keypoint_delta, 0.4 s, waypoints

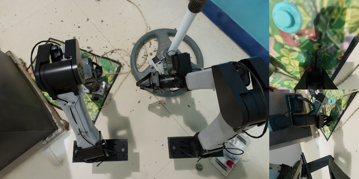R 39 649 194, -92 39 -4, 39 92 1, 47. L -182 834 216, 1 100 -1, 99 -1 -15, 25. Camera 859, 2 96 26, 100 -2 0

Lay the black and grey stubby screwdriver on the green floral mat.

R500500500498496500502504500 L500501497485501501509500497
